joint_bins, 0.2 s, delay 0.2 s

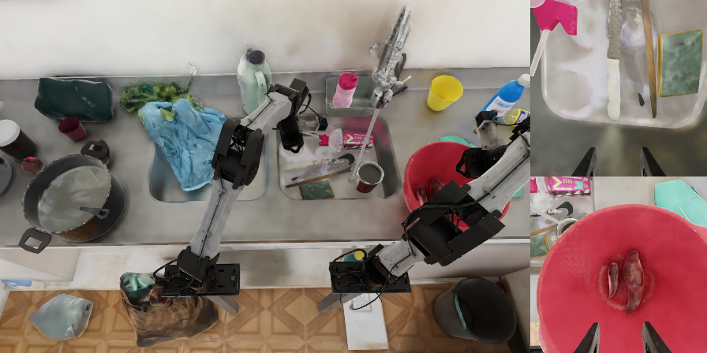R joints -54 86 88 -79 -17 -51, 215 -445 363, 36 0 -93, -2 -100 -1, 37. L joints -29 144 124 -65 11 53, 426 -49 155, -1 -22 -98, -99 -11 4, 38. Camera -152 44 1037, 47 1 -89, -2 -100 -2

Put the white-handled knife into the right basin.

128 128 128 128 128 128 98 128 129 130 127 128 128 105
